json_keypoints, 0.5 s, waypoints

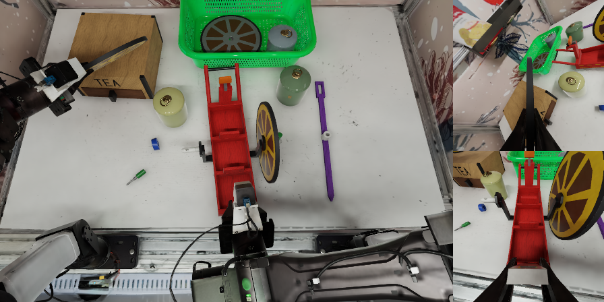R 90 -27 108, 78 11 -62, 12 -99 -3, 32. L 336 279 242, 74 -58 -34, -63 -44 -64, 8. Camera -1 0 700, 34 0 -94, 0 -100 0
{"right": {"points": [-3.7, -40.8, 181.8, 86.9, -1.7, 108.6, 92.9, -53.3, 107.0]}, "left": {"points": [246.6, 348.8, 282.9, 326.9, 273.4, 233.4, 344.4, 285.5, 251.0]}}

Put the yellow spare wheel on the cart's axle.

{"right": {"points": [-3.7, -40.6, 181.7, 88.8, -17.8, 108.0, 91.1, -37.7, 107.5]}, "left": {"points": [202.9, 263.1, 335.0, 268.2, 206.0, 251.4, 280.1, 222.3, 252.1]}}
